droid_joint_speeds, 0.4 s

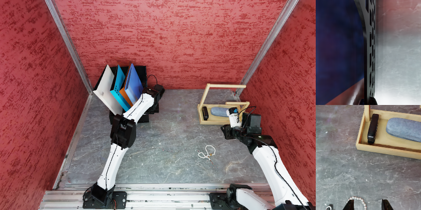R joints -4 61 51 -37 -10 -10, 308 -300 195, 68 12 -73, 16 -99 -1, 31. L joints -26 141 133 -72 -17 -30, 484 116 85, 28 18 -94, 10 -98 -16, 5. Camera -110 66 895, 63 -1 -78, 0 -100 2

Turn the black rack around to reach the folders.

[0.00, 0.00, 0.00, 0.00, 0.00, 0.00, 0.69, 0.00, 0.00, -0.01, 0.01, 0.00, 0.01, 1.00]
